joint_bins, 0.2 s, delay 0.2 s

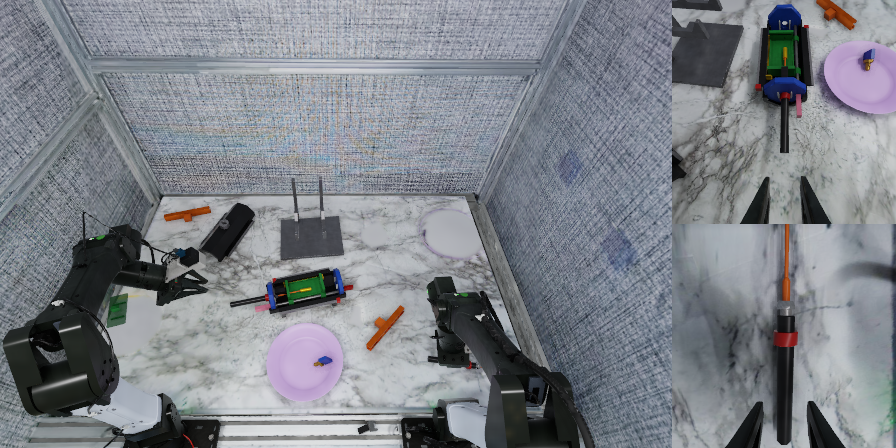R joints 3 72 38 -61 16 102, 160 -345 47, -5 -28 -96, -99 16 1, 33. L joints 16 90 71 -73 47 94, 288 262 172, 19 -72 -67, -97 -24 -2, 20. Camera -126 -51 887, 65 -1 -76, -1 -100 1

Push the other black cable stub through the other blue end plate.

128 132 123 137 128 128 88 128 128 128 128 128 128 55
